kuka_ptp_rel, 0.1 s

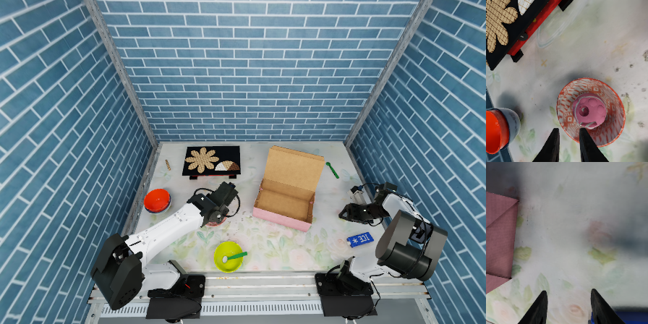R joints -32 84 49 -52 -25 -27, 241 -374 74, 26 32 -91, -3 -94 -34, 43. L joints -40 73 51 -46 -27 1, 260 182 141, 56 12 -82, -46 -78 -43, 21. Camera -135 77 889, 64 -2 -77, -1 -100 1

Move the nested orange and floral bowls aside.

R: PTP_REL {A1 0.12, A2 -0.73, A3 -0.37, A4 0.05, A5 1.06, A6 1.69}
R: GRIP(47.8)
L: PTP_REL {A1 2.16, A2 0.28, A3 0.24, A4 -0.63, A5 1.28, A6 2.20}
L: GRIP(27.7)
